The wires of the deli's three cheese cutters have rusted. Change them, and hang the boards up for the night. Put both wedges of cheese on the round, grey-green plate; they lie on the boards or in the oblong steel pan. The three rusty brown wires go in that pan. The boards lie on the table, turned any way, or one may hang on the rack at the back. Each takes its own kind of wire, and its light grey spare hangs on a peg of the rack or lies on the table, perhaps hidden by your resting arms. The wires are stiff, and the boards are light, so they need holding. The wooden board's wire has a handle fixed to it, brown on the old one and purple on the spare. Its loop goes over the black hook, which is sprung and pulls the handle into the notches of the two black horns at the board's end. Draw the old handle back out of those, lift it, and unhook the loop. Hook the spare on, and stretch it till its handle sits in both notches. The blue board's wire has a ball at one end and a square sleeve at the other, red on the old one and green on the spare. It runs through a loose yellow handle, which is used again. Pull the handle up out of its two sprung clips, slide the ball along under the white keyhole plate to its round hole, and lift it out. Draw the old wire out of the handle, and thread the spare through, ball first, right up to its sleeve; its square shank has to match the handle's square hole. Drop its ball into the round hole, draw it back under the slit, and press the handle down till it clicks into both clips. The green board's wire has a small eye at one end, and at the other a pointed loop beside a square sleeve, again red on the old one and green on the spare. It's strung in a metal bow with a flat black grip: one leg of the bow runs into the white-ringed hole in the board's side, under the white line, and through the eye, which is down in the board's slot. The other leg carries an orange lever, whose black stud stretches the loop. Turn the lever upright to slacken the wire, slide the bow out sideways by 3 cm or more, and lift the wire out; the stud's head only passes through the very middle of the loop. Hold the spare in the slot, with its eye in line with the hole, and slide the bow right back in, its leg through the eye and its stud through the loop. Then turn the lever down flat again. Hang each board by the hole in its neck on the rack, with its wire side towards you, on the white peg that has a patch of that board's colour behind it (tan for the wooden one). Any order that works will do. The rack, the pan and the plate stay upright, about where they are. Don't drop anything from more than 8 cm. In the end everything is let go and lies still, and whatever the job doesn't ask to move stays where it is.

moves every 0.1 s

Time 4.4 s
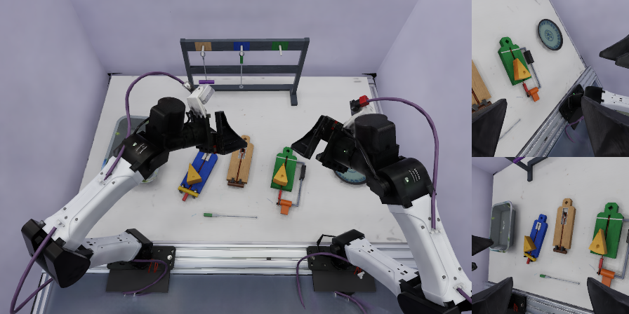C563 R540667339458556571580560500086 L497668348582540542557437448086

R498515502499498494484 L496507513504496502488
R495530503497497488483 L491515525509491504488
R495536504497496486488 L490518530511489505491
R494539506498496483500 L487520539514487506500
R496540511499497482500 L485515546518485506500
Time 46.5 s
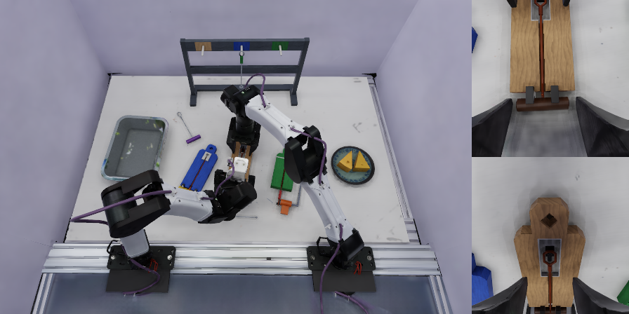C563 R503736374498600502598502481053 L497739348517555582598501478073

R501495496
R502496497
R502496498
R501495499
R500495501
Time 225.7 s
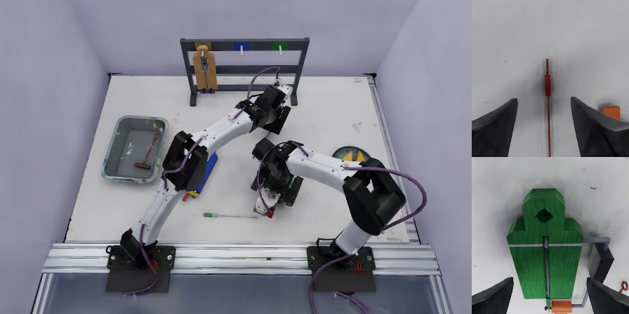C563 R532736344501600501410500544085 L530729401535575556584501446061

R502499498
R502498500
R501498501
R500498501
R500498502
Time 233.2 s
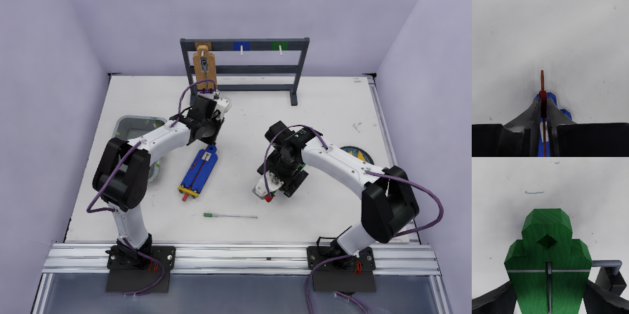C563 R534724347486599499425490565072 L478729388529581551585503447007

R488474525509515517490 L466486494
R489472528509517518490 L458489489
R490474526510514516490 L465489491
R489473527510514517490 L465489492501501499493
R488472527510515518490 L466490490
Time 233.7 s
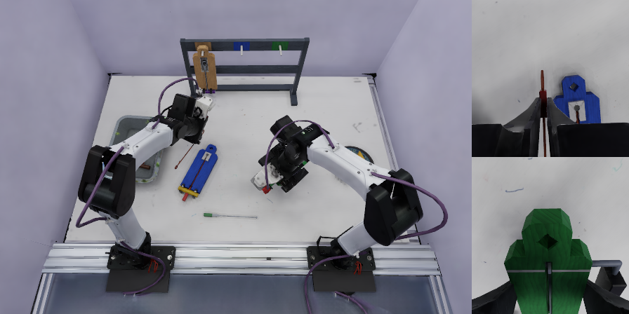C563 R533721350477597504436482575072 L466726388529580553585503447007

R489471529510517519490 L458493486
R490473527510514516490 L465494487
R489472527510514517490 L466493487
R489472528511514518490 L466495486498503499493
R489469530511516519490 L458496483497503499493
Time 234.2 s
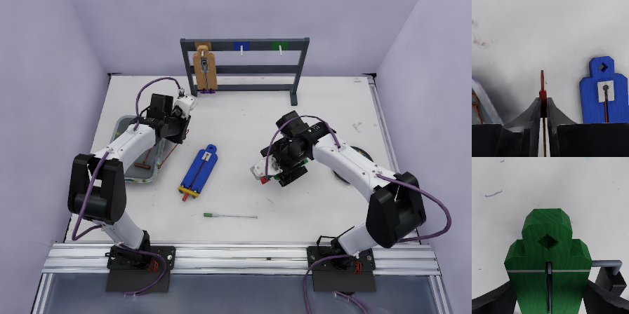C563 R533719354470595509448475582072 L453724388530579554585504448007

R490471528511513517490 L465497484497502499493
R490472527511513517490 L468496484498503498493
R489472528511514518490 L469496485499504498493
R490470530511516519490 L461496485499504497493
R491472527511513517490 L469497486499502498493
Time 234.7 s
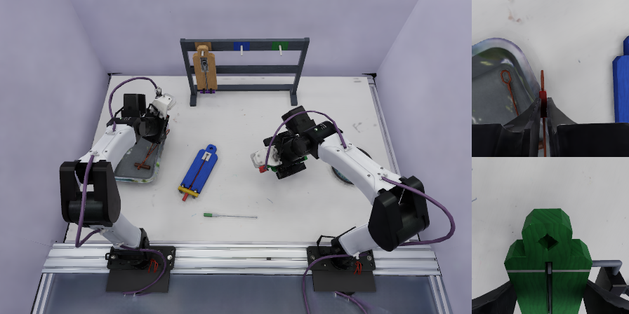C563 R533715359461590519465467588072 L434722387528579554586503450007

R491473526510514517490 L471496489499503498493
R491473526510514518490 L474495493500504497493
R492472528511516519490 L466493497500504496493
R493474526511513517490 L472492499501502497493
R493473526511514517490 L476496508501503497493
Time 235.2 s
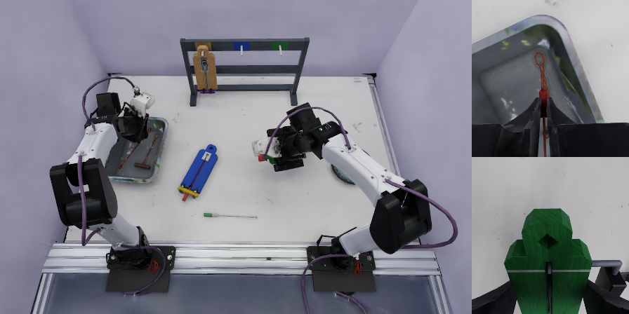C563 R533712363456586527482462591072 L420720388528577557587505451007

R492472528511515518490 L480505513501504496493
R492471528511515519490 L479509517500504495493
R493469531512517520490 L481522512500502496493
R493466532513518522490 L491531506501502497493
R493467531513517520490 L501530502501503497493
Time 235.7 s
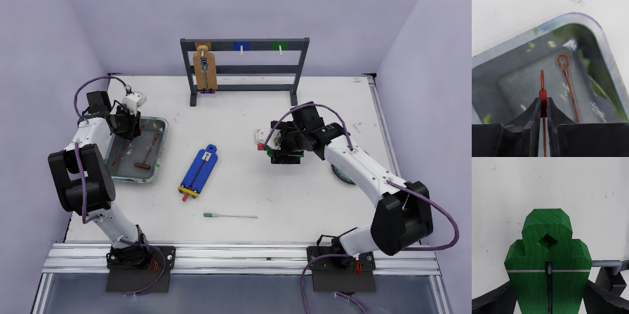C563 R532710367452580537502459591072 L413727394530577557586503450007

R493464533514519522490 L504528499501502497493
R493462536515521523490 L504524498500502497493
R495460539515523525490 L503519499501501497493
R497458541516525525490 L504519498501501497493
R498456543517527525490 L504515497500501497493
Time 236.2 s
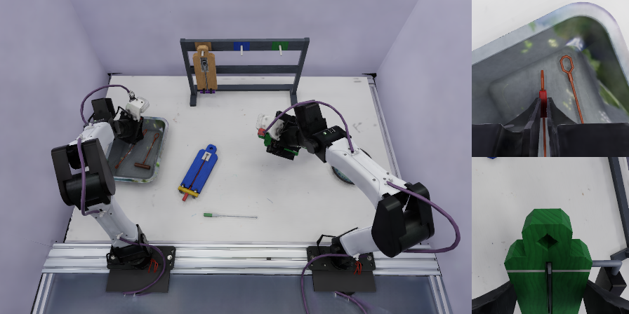C563 R531708372449572548526460588072 L413733395530576557586504449007

R499454543518527525490 L504512495499501497493
R499453543518528525490 L504507496499501497493
R499452543518528525490 L504505495499501497493
R500452543518528525490 L504506494499501497493
R500453542518528526490 L505506494499501497493
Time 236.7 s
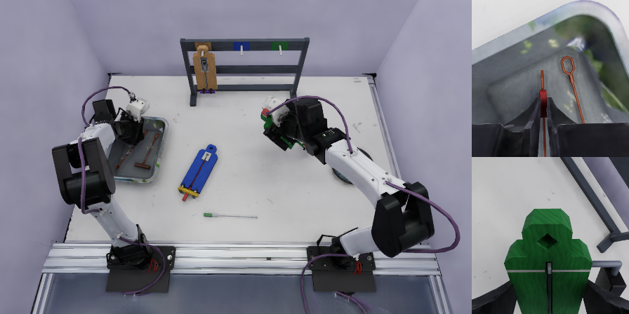C563 R532703381455560566557462573072 L413735395531576558586504449007

R500456541518527525490 L504506494499501497493
R499459541517527525490 L503504495
R498460540517527525490 L501501498
R498459539517527526490
R499456539518528526490
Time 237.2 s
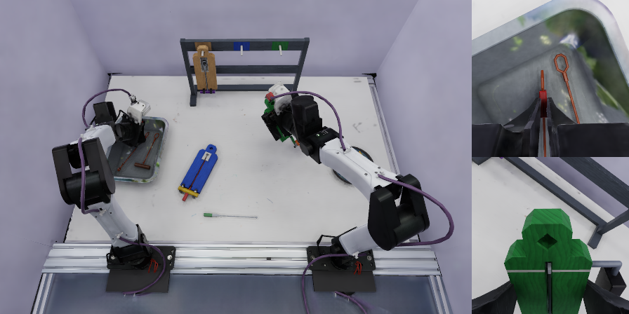C563 R533701389466549580580471552072 L414736394533575557585502448007

R500452540519528527490
R501450540520529527490
R501446541521529527490
R500441542523529528490
R500439543524529528490
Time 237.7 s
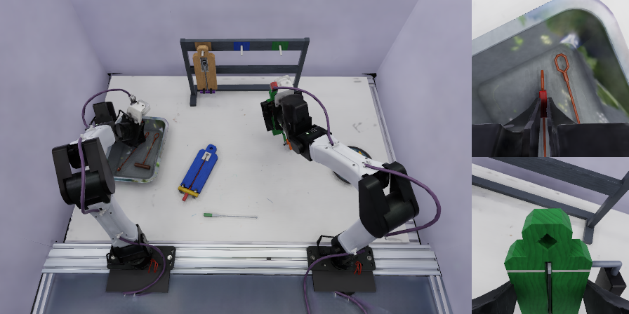C563 R533702396485542589596485523072 L414736394533575557585502448007

R501442546523527527490
R502445548522524525490
R503448544521520522490
R504450539520515518490
R505452535519511515490
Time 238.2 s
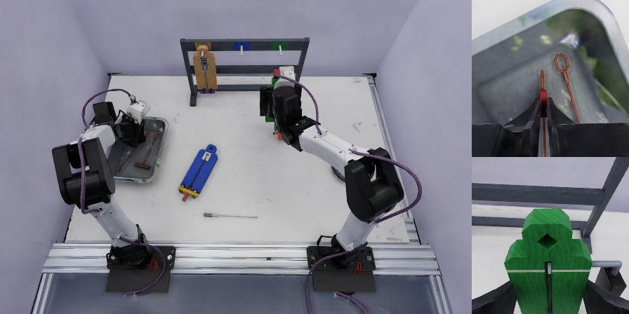C563 R532700406498536593600496504072 L414736394533575557585501448007

R504452533518508513490
R505452531518507511490
R506453530518507511490
R506453529518506510490
R505454529518506510490
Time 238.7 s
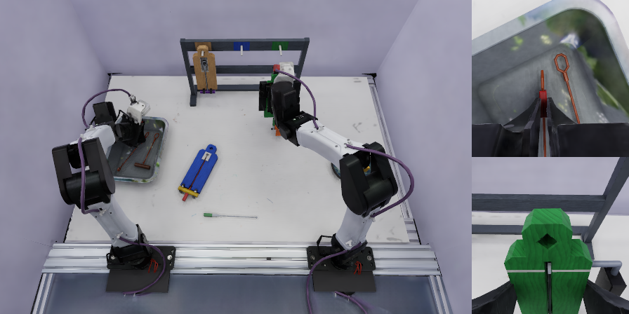C563 R532701411499535594600498501072 L414736394533575557585501448007

R505454529518505510490
R505453526518505510490
R505452523518505510490
R504451520518504510490
R503451519518504510490
R503451519518504510490
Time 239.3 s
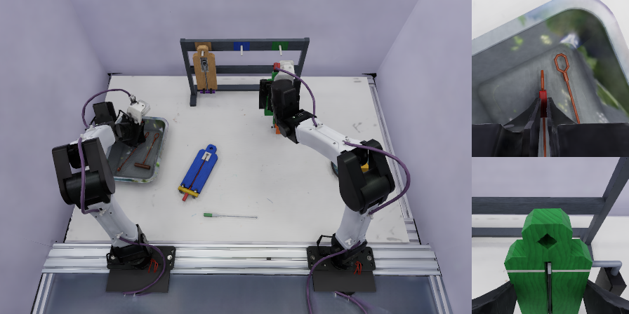C563 R533701413500535594600498500072 L414736394533575557585501448007

R503451519517504510490
R503453518517504510490
R502460515515503508490
R500471509512502506490
R499479505509501504490
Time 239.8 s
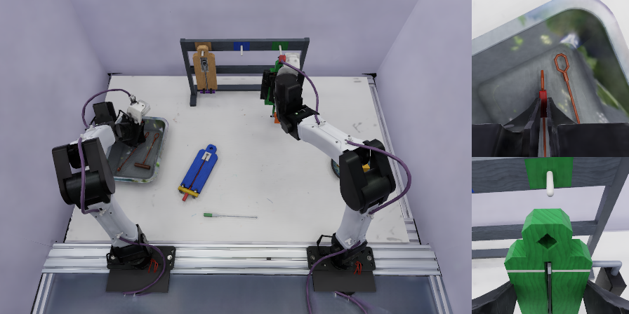C563 R534693417501525597600504497072 L414736394533575557585501448007

R499484503507501503490
R499488502505501502490
R499492500
R499496499
R499499498
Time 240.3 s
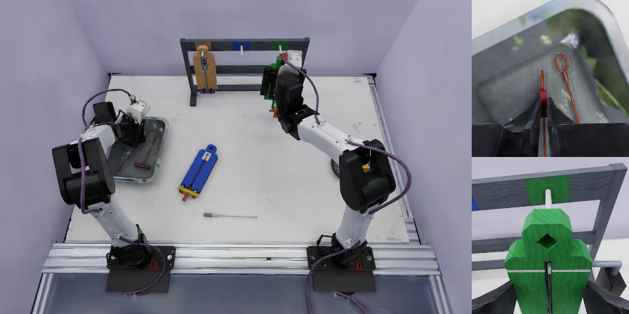C563 R534689419503520598600506496072 L414736394533575557585501448007

R499500498
R499500498
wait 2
L500500500499500500540
L499500500499500500540
L500500500500500500540
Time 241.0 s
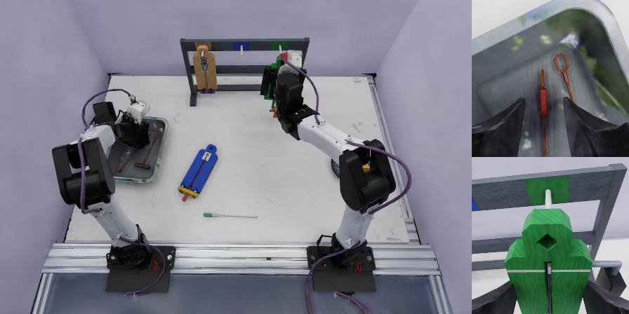C563 R534689419503520598600506496072 L414736394533575557585501448046

L500500500500500500540
L500500500499500500537
L500500500499500500525
R500503499
R500503499
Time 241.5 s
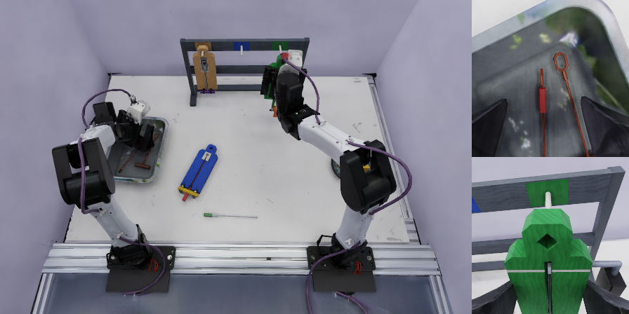C563 R534688418503519598600507496072 L414737393533576556585501448085

R500503499
R500503499 L499499502
R500504505 L499484502
R500505510 L500469501
R499505512 L500462501
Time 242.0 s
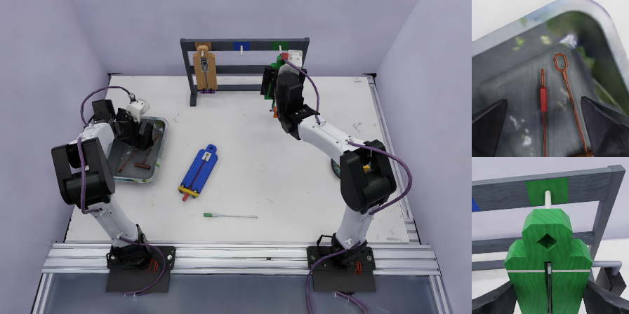C563 R534689418503520598600506496072 L414734394534576555585500448085

R497505516500500500490 L511459493502499500500
R496507520 L522459485
R497511521499501500490 L526465482
R498515520 L536479477501498499500
R499515518 L541494473
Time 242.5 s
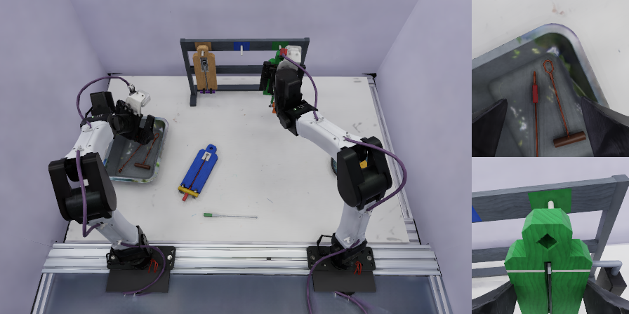C563 R533687422503518598600507496072 L420721390533575558586503448085

R499513517 L542504470498496498500
R500511515 L542501475501496499500
R499511512 L540495480504495499500
R499512510 L538492483506495499500
R499512509 L538492484506494499500
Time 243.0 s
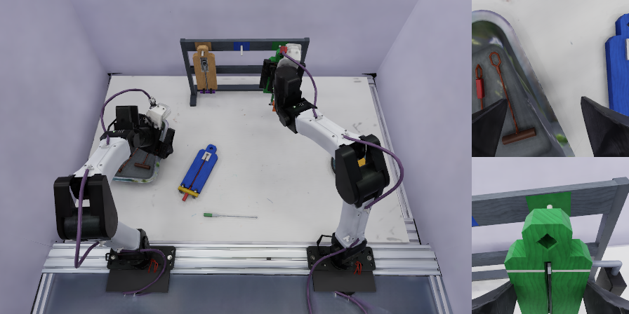C563 R534687424504518598600507495072 L436724378533577555586500449085

R498512509 L538494483506493499500
R498512509 L537495483506493499500
R499512508 L537495482506493498500
R499509504 L536495483506493498500
R499503502 L535495484506493498500
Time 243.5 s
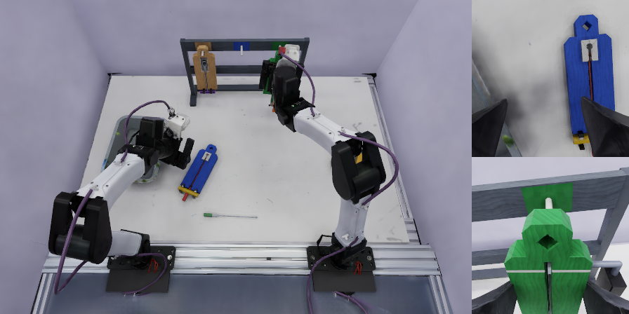C563 R534691426504521598600506494072 L451724369532576557587501450085

R499498501 L536496484505492498500
R499496500 L533497486505492497500
R499497500 L529497488505492497500
R499497500 L522497491505492497500
R499498500 L514501498505493497500
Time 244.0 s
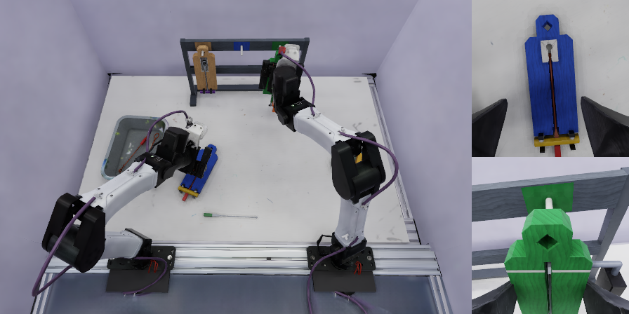C563 R534691426504521598600506494072 L463724362530575558588501453085

R499498500 L509504503505494498500
R500498500 L505507506505495498500
R499498500 L505509506504496498500
R499498500 L506511505504497498500
R499498500 L507510505503498498500
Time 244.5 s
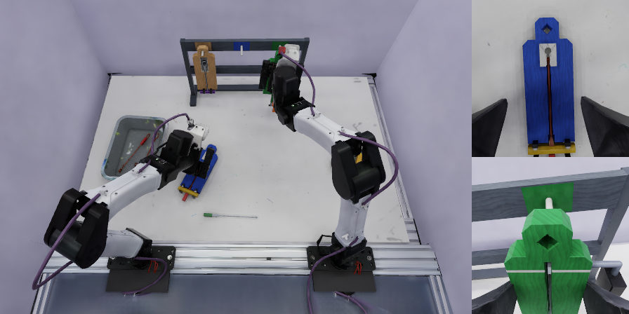C563 R534691426504521598600506494072 L465727363528574561590501456085

R500498500 L507509505504499498500
R500498500 L508508505504499498500
R499498500 L506506503504499499500
R500498500 L505503502503499499500
R500498500 L504501502503499499500
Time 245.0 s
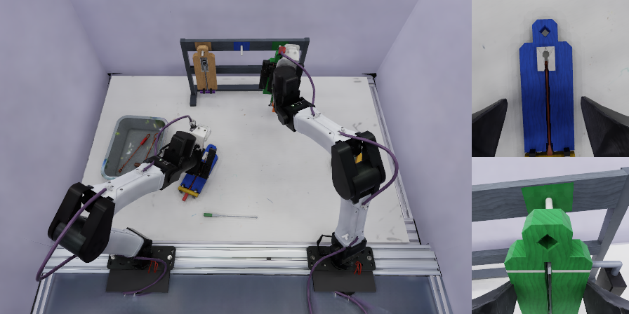C563 R534691426504521598600506494072 L466730364529574561590501456085

L503501501503499499500
L503501501503499499500
L503501501503499499500
L503501500
hold
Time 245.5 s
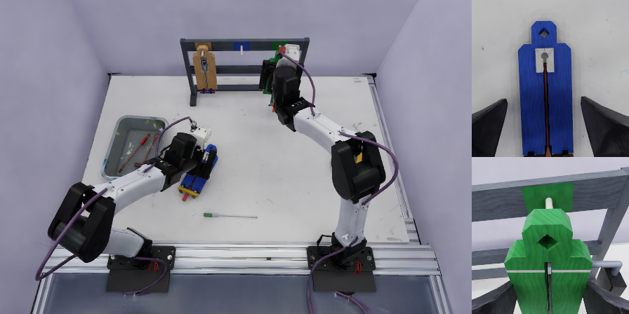C563 R534691426504521598600506494072 L466730364529572563590502457085

hold
hold
hold
hold
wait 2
R500499503 L501509502
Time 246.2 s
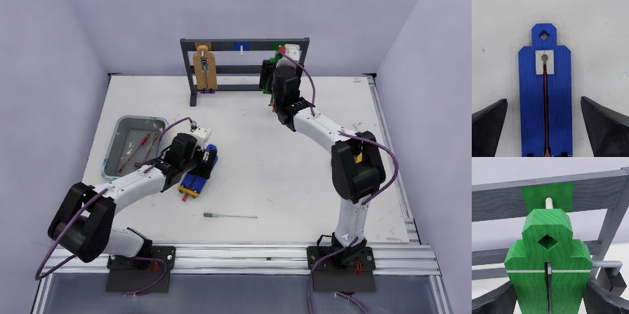C563 R534691426504521598600506494072 L467730364529572564591502458085

R500499505501501501490 L503515505
R500500507 L504520507
R500500508 L504517507499500500500
R500500510 L504511508
R500500509 L504506509
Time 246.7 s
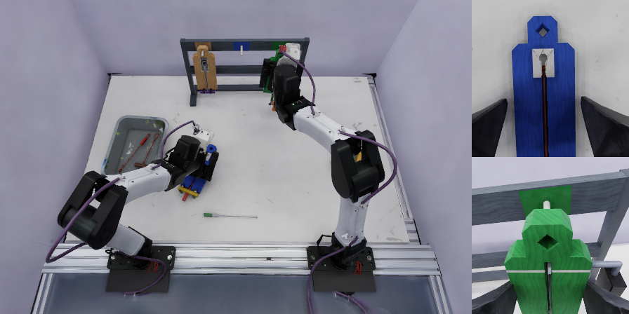C563 R534691427505520598600507494072 L467737365527574562590502457085

R499501508 L504505509
R499501507 L503506508
R499501507 L502507507
R499501507501501500490 L502508506
R499501507 L502506505
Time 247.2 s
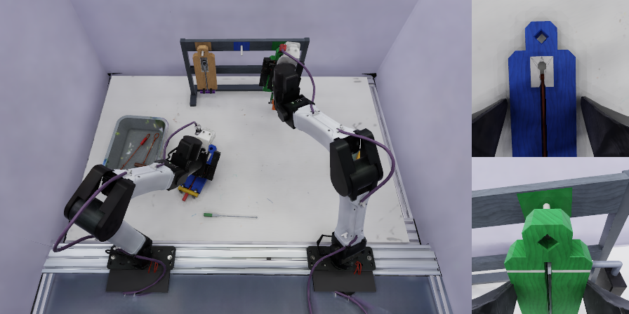C563 R534691429505520598600507494072 L469740367528573562591502458085

R499501506 L502504503
R499500505 L501501503
R499500504 L501500502
R499500504
R499500503
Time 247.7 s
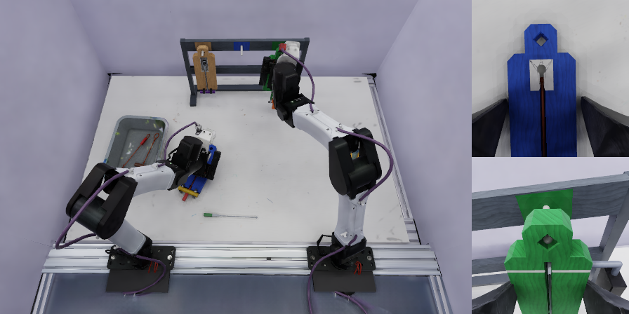C563 R534691430505520598599508493072 L469740368528572563591502458085

hold
hold
hold
hold
hold
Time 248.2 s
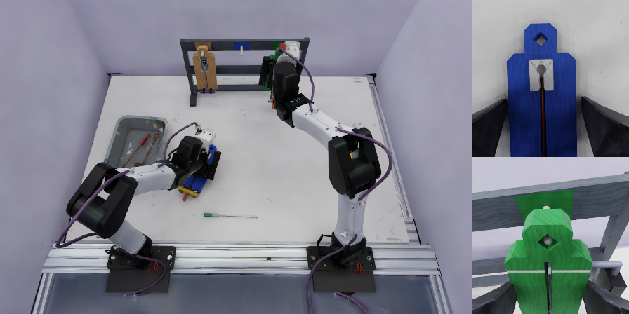C563 R534692430505520598599508493072 L469740368528572563591502458085

hold
hold
L499500501500500500460
L499500501500500500460
L499500501500500500460
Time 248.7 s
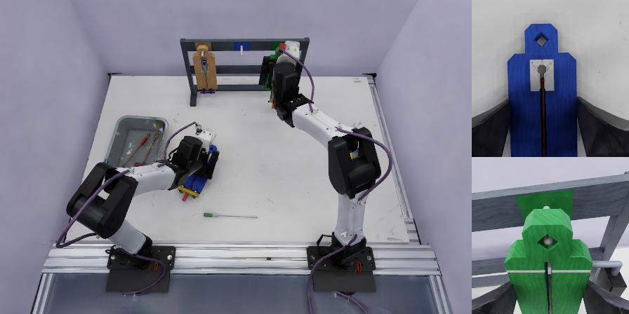C563 R534692430505520598599508493072 L469740368528572563590501457072

L499500500500500500460
L499500500500500500460
L499500500500500500460
R500499503 L500485500
R500499506 L501470500
R499500507501501500490 L501463500
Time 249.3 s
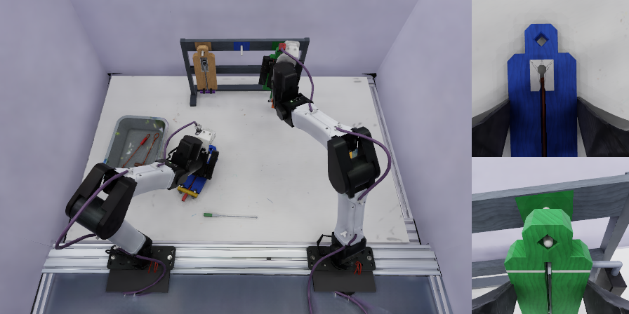C563 R534692431506519598599508492072 L468739367528574561590501457072

R499499508 L517460503501503499490
R499499508 L533461507503506498490
R500499508 L541469506503508498490
R499498505 L549479503502510499490
R499498502 L550489502501510500490
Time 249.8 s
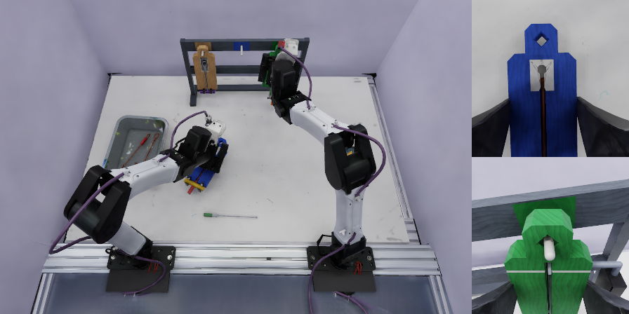C563 R534692434507518598599508491072 L479730369534573560587501450072

L551493502501510500490
L538491502501507499490
R499498499 L539487504503507498490
L543485506503508498490
R499498499 L550486506503510498490
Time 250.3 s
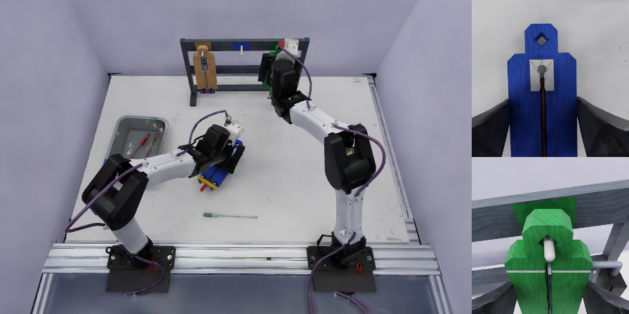C563 R534692434507519598599508491072 L490732369538574556582501443072

R499498499 L543487504503508498490
L530496501503506498490
L519503501503504499490
L516506502503503499490
L517506503504503498490
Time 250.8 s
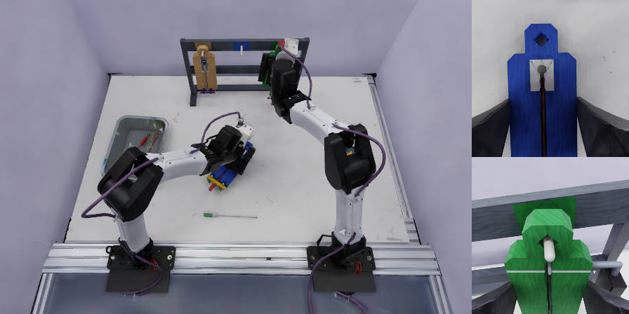C563 R534692434507519598599508491072 L499736369540575552579501438072

L517502502504504497490
L516497502505503497490
L514497501505503497490
L513499500504503498490
L512501499504503498490
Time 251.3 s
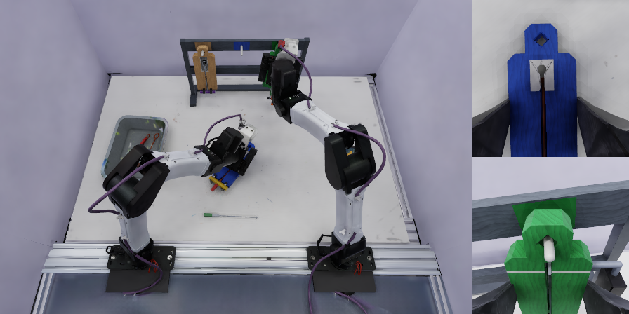C563 R534692434507519598599508492072 L501739370541574553578501438072

L511502499503503498490
L510501499504503498490
L510498498503503499490
L509498497502503499490
L509498497502502499490
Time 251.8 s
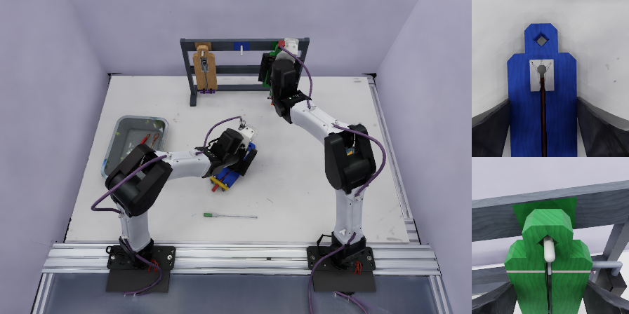C563 R534692434507519598599508492072 L501740370542573554578501437072

L508498496502502500490
L508498496
L508498496502502500490
L508498497
L505498499
L502498501
L500498502
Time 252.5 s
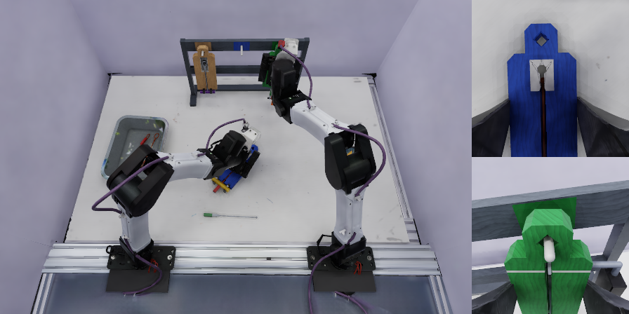C563 R534692434507519598599508492072 L503740369544573553576501435072

L500498502
L500498502
L500498502
L500498501
hold
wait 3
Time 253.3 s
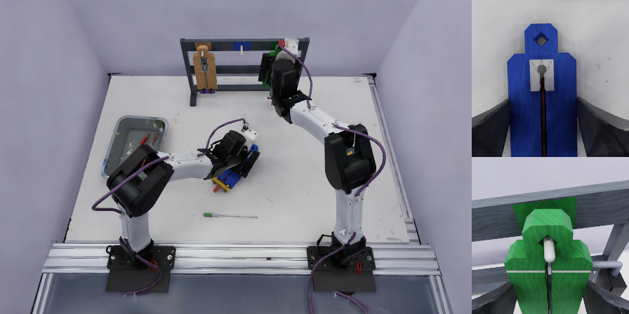C563 R534692434507519598599508492072 L503740369544572554576502435072

R500500500501500500515 L500499500500500499514
R500500500501500500515 L500499500500500499514
R500500500501500500514 L500499500500500499514
R501506499
R502521499495501498500 L498501498
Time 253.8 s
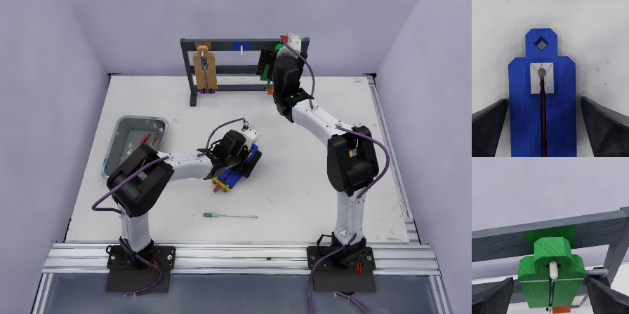C563 R534684435505511599599511493085 L504739370544571555576502436085

R502530500492501497500 L498501498
R502531499492501497500 L498501498
R501529485492501497500 L494488493
R499525471493501497500 L490475487
R500521463494501498500 L488467484
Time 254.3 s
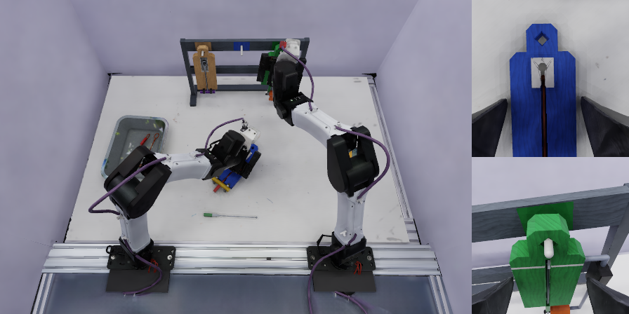C563 R534692431505518598599507493085 L502737368544571554576502436085

R498503458496501500500 L482466477501500499500
R497485458500502502500 L477475470502501498500
R500483458500504504500 L470488461501501499500
R500497464494506504500 L468493459501500499500
R499511472488507505500 L471490462503500498500
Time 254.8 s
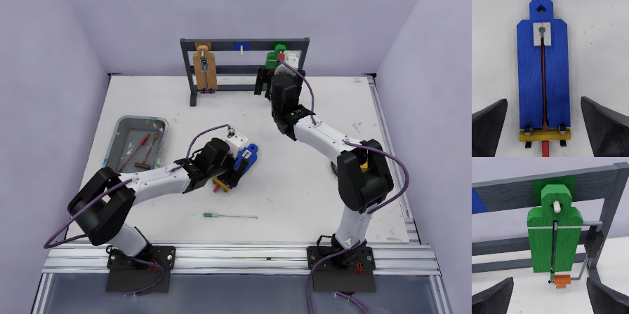C563 R531689417504521598599509494085 L493728357548568556576501435085

R499522478484508505500 L472489464505499497500
R501521484486507504500 L481492476504499498500
R500515486487508505500 L480493477504498498500
R499512487487508505500 L479494476504498498500
R497514485485508506500 L472495468504498498500
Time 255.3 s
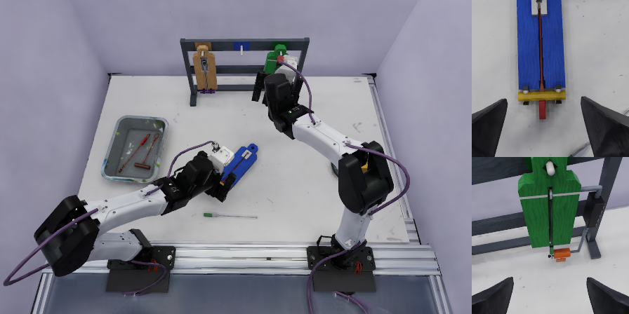C563 R530694411508536593598513487085 L484724345551562559575501434085

R497514487487507504500 L477494475503499498500
R497524484483508504500 L486510487502498499500
R495533481478509504500 L492530496
R493538478474510505500 L495534498499498503500
R493541474472510506500 L498520500
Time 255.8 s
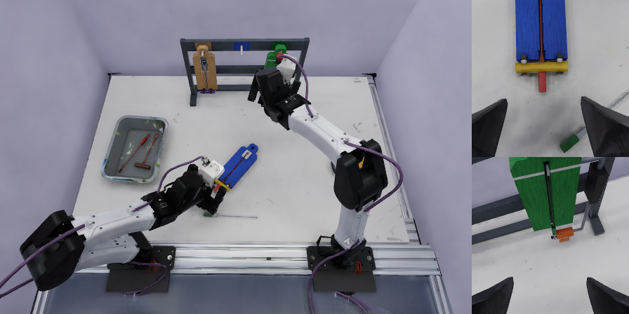C563 R527698407510553584596518477085 L478731339550563560576501435085

R493543470470510506500 L504498506503499498500
R493544467469510506500 L506491507504499496500
R491543466468510507500 L504494505503499498500
R491543464468510507500 L503496504
R491542463468509507500 L502497503
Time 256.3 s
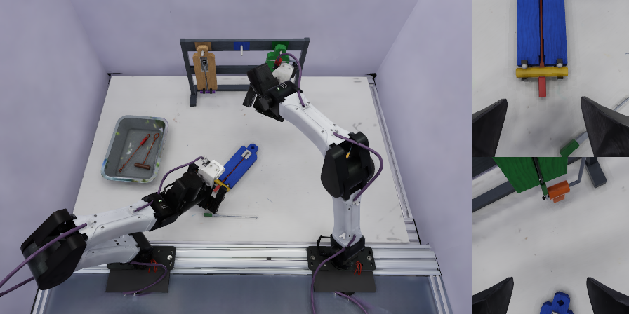C563 R522708400510576564591519463085 L479730340552559562576501435085

R492541463468509506500 L501499502
R492539463468509506500
R493538463468510506500
R494537462468510506500
R494535462468510506500
